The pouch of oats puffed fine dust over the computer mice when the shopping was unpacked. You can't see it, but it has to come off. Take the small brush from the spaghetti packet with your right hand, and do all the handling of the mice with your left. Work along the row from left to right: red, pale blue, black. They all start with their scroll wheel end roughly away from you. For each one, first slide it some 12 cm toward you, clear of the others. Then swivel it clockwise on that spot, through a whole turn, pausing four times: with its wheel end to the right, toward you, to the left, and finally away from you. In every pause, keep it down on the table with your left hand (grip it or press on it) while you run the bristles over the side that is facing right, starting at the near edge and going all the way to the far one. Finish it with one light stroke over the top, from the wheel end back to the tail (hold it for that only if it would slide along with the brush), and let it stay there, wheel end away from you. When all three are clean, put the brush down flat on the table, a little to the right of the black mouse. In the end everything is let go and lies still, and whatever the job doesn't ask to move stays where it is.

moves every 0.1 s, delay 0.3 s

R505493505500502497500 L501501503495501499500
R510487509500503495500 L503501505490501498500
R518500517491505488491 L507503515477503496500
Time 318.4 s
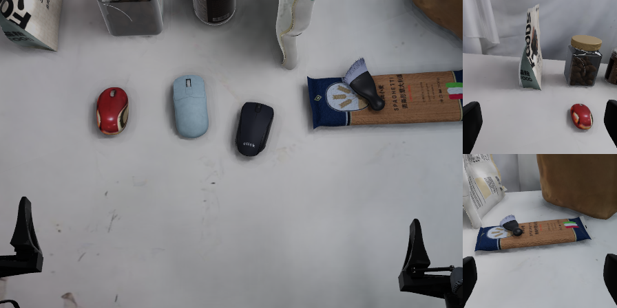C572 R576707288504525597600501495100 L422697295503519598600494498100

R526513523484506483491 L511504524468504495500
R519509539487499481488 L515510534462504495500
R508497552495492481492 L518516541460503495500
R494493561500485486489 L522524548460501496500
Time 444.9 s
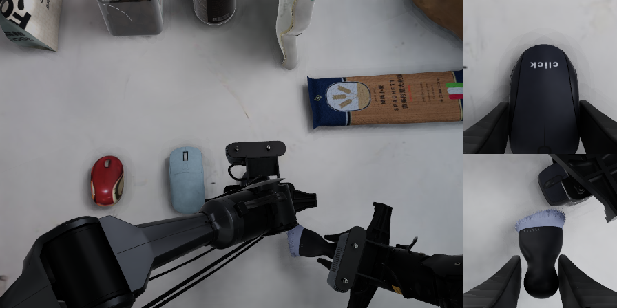C572 R538734287440573533529482594028 L510748309502597525600497504053

L499499499500517500490
L498499498500538500490
L495499498500554501490
L495499498500565500490
L496499498500566500490
L498499497500549500490
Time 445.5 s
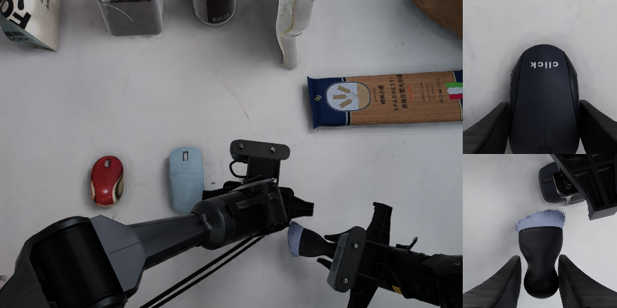C572 R538734287440573533529482594028 L510748309508597523598497479053

L499499497500547500490
L500499497500534499490
L500499496500543499490
L500499496499532499490
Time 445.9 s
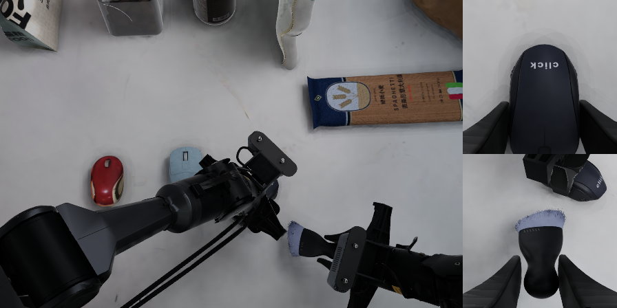C572 R538734287440573533529482594028 L509748309520597512565496424053

L499499497500536500490
L499499497499537500490
L500501498499529500490
L501503497499517500490
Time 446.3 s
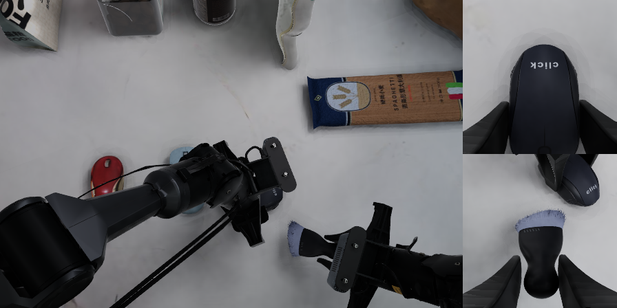C572 R538734287440573533529482594028 L509748308524597503529496404053

L501502496498507500490
L501502497498503500490
L501502497
L501503496
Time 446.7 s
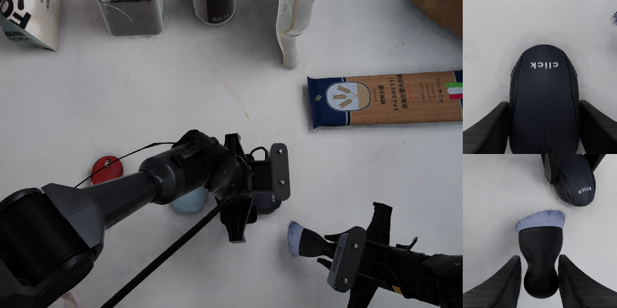C572 R538734287440573533529482594028 L508748309524597497502496400053

L502503496
L501502497
L501502497
L500502497
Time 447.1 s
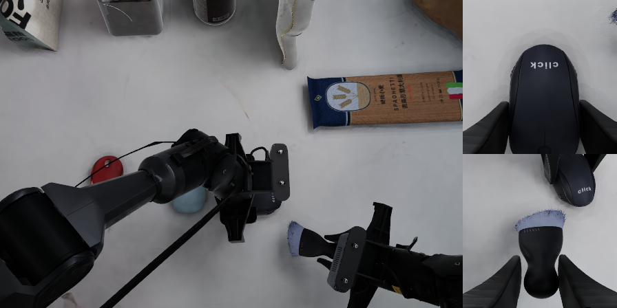C572 R538734287440573533529482594028 L509748309525597496501496400053

L500502498
L499502498
L499502498
L499502498
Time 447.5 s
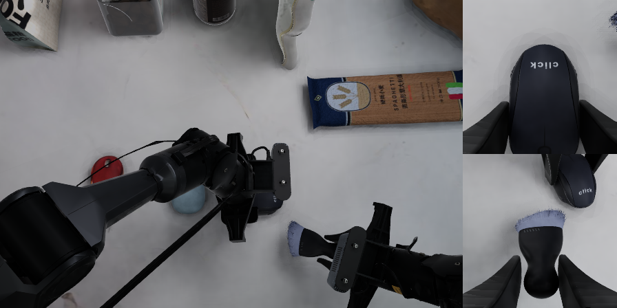C572 R538734287440573533529482594028 L509748309525597495500495400053

L499502498
L499502498
L499502499
L500502499
L500501499
L500501499
hold
R496507508
R492514516
R490515523
R489512528
R490505525
R492503520
R497501517
